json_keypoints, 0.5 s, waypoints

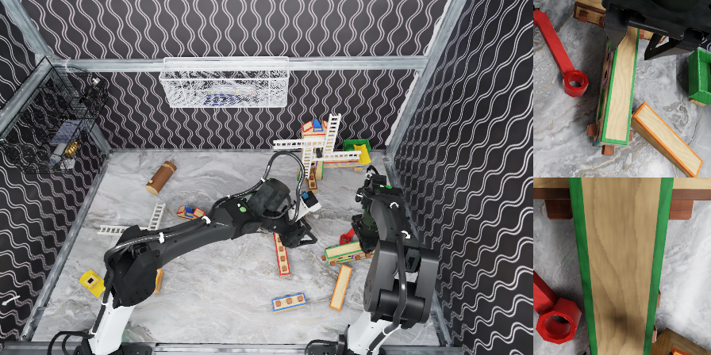R 294 -385 92, -1 -8 -100, -98 -18 2, 44. L 288 -215 163, -1 -82 -58, -91 -23 34, 45. Camera -101 -108 914, 62 1 -79, 1 -100 -1
{"right": {"points": [295.1, -374.4, 211.2, 325.4, -378.8, 90.9, 262.4, -390.3, 92.5]}, "left": {"points": [288.7, -117.1, 232.7, 257.9, -222.5, 174.3, 317.5, -207.3, 152.1]}}

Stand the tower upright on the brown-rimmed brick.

{"right": {"points": [294.5, -371.9, 238.8, 327.6, -376.2, 119.0, 263.6, -388.0, 119.4]}, "left": {"points": [288.7, -117.0, 232.5, 257.7, -222.5, 174.4, 317.6, -207.3, 152.0]}}
